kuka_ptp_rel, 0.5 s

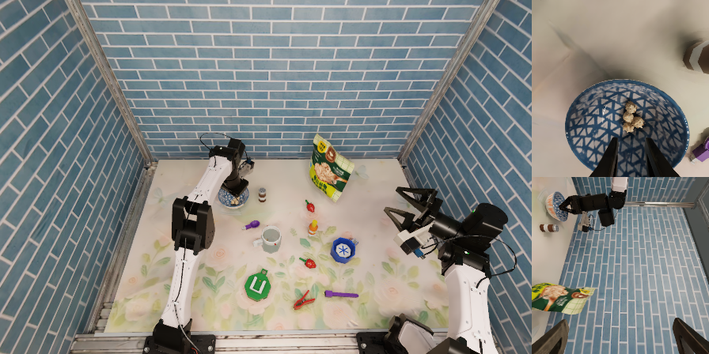R joints -31 56 44 6 -82 -99, 279 -276 333, 63 78 -2, -2 3 100, 91. L joints -15 143 136 -75 -1 20, 500 170 73, 15 -3 -99, -57 -82 -6, 26. Camera -112 71 916, 63 -2 -77, -2 -100 1

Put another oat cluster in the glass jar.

L: PTP_REL {A1 0.15, A2 0.78, A3 -3.51, A4 4.44, A5 0.15, A6 0.31}
L: GRIP(27.3)
